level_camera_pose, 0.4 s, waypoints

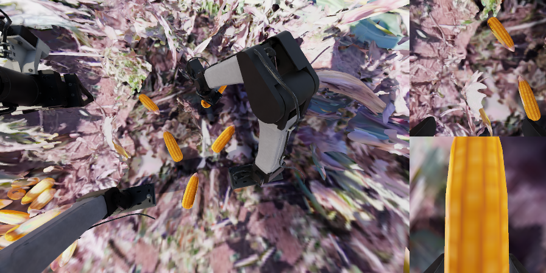R 73 582 362, 25 90 37, 77 5 -63, 53. L -310 313 173, -5 93 35, 98 -1 17, 82. Camera 715, 7 96 26, 100 -7 0
R518646341525590537577505437053 L423578293495593535598499517082

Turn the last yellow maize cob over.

R521646339530589534576499436038 L423579291495594532598500518083
